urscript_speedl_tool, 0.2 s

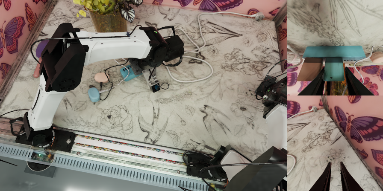R 442 580 311, 46 65 60, 79 0 -61, 24. L -16 635 444, -26 84 48, -88 0 -47, 48. Camera 700, 0 90 43, 100 0 0

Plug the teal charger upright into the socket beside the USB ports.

speedl(in_tool([0.000, 0.000, 0.000, 0.00, 0.00, 0.00]), a=5) # right
rq_move(188) # right
speedl(in_tool([-0.020, 0.002, -0.040, 0.00, 0.00, 0.00]), a=5) # left
rq_move(106) # left
